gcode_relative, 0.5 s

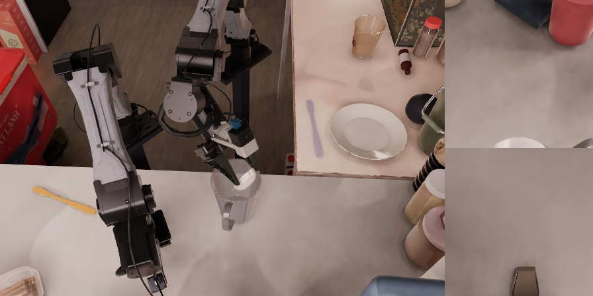R 299 -375 21, -12 5 -99, -37 -93 0, 46. L 393 -177 185, 78 -5 -62, -10 -99 -6, 46. Camera 670 -468 777, -47 41 -79, 70 71 -4

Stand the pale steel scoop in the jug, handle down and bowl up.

T1 G91 G1 X0.1 Y0.1 Z0.1 A-0.1 B0.0 C0.0 S46.0
T2 G91 G1 X-5.7 Y0.8 Z-35.2 A-0.1 B-0.1 C-0.2 S0.7
